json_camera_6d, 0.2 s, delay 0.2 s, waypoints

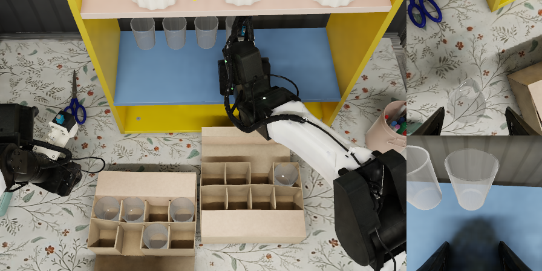R 83 -158 880, -2 -51 86, 100 -6 -1, 57. L -299 74 839, 13 14 98, 91 37 -18, 72. Camera 869, 0 -46 -89
{"right": {"position": [0.083, -0.158, 0.880], "rotation": [-0.055, -0.858, -0.511, 0.998, -0.057, -0.012], "gripper": 0.057}, "left": {"position": [-0.299, 0.074, 0.839], "rotation": [0.393, -0.916, 0.078, 0.910, 0.375, -0.177], "gripper": 0.072}}

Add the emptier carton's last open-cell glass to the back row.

{"right": {"position": [0.086, -0.098, 0.820], "rotation": [-0.025, -0.831, -0.556, 1.000, -0.031, 0.002], "gripper": 0.057}, "left": {"position": [-0.305, 0.053, 0.834], "rotation": [0.390, -0.917, -0.079, 0.897, 0.398, -0.191], "gripper": 0.073}}
